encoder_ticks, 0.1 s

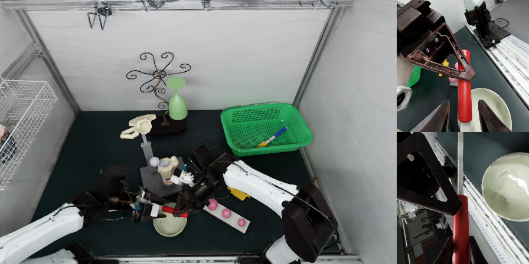R joints 42 87 63 -51 -55 19, 131 -3 174, -43 71 -56, 27 -49 -83, 18. L joints -36 60 31 -9 49 59, 148 43 167, -3 -92 -40, -88 22 -43, 41. Camera -140 -65 878, 65 0 -76, -1 -100 0
2525,3037,2766,1468,1426,2263,18,1640,2727,2396,1944,2609,2719,41

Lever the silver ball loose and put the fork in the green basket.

2525,3038,2768,1471,1414,2261,0,1640,2727,2396,1944,2611,2719,41
